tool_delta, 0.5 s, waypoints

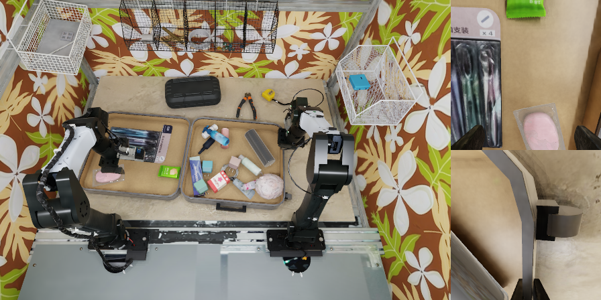R 252 906 504, -15 99 7, 98 15 -8, 9. L -352 850 406, 17 98 5, -5 6 -100, 82. Camera 958, 2 88 47, 100 -2 0

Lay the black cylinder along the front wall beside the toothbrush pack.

R500500500500500500496 L703451528515509551501
